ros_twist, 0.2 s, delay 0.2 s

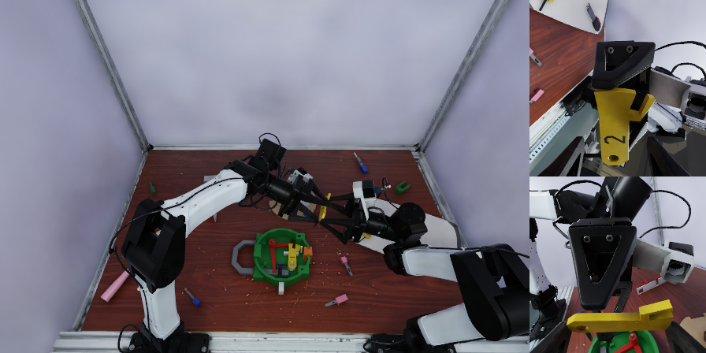R 270 -94 239, 26 96 8, 94 -23 -26, 80. L 264 -73 252, -31 -89 -33, 12 -38 92, 59. Camera -155 47 862, 66 2 -75, 1 -100 -2

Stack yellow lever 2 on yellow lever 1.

right_twist: {linear: {x: 0.000, y: 0.000, z: 0.000}, angular: {x: 0.00, y: 0.00, z: 0.00}}
right_gripper: {position: 0.038}
left_twist: {linear: {x: 0.001, y: 0.001, z: -0.003}, angular: {x: 0.00, y: 0.00, z: 0.00}}
left_gripper: {position: 0.060}
